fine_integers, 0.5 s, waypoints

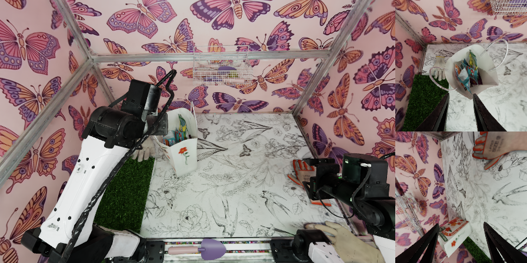R 197 -294 273, 72 5 -70, -70 -4 -72, 78. L 330 207 380, 69 -1 -72, -2 -100 0, 41. Camera -52 69 798, 64 0 -77, -1 -100 -1
19726,-29397,27323,-17953,16849,-7075,7848,33028,20682,38013,29059,-289,11745,4100

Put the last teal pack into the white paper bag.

19711,-29401,27343,-17968,16846,-7066,7855,31458,20392,39909,27723,-4361,11345,4048
